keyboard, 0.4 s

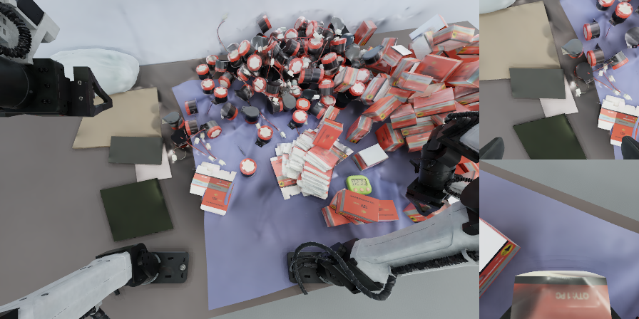R 517 503 91, 37 76 -53, -81 -1 -59, 53. L -277 244 220, 0 87 50, 100 0 0, 94. Camera 561, 0 91 41, 100 0 0

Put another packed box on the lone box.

R> a3 r28 w3 i5 j3 x5
